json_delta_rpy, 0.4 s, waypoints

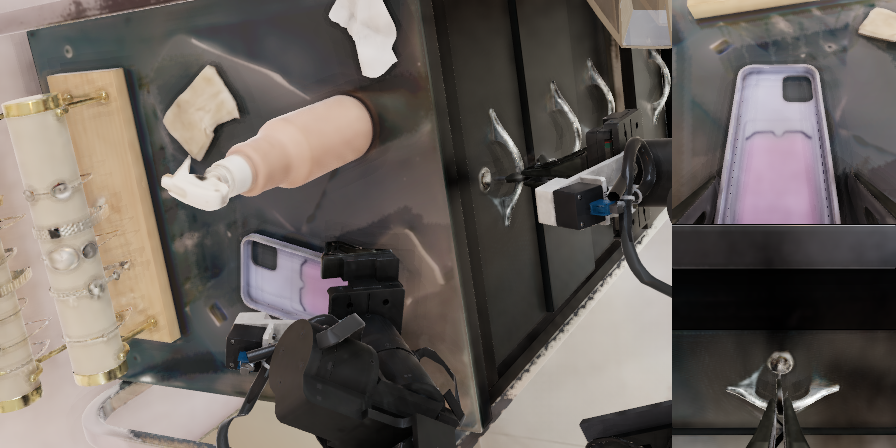R 330 222 778, 35 94 -3, 94 -35 -1, 4. L 314 396 900, 43 62 -66, 82 -58 -2, 91. Camera 421 -149 1543, -6 62 -79, -45 -72 -53

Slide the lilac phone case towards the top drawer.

{"right": {"position": {"x": 0.3, "y": 2.9, "z": 5.8}, "rotation": {"roll": 0.7, "pitch": -0.9, "yaw": 0.6}, "grip": 0.00}, "left": {"position": {"x": -16.2, "y": -15.3, "z": 2.6}, "rotation": {"roll": 3.5, "pitch": -2.8, "yaw": 0.5}, "grip": 1.00}}
